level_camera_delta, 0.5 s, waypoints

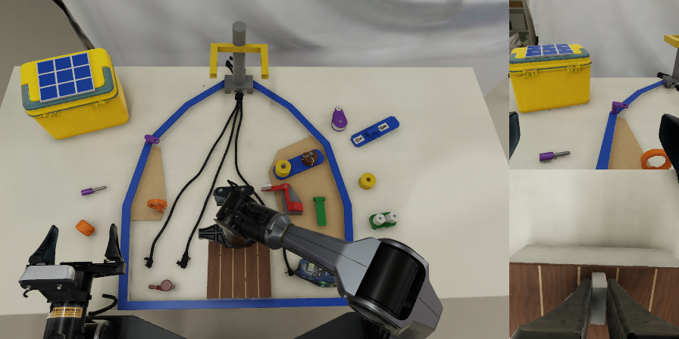R 2 784 194, 2 100 5, 100 -2 3, 10. L -288 655 171, -6 9 99, 100 3 5, 99. Camera 857, 4 90 42, 100 -5 0

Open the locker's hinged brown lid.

R499488498504500502494
